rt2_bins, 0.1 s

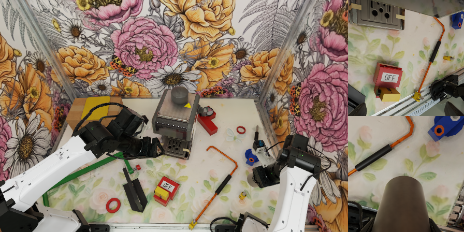R 158 -363 196, 25 5 -97, 25 -97 2, 52. L 221 35 257, 21 -53 -82, -19 -85 49, 85. Camera -124 -52 883, 64 1 -77, 1 -100 -1

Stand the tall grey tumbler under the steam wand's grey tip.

0 131 139 135 131 117 128 131 135 129 141 115 131 134 29
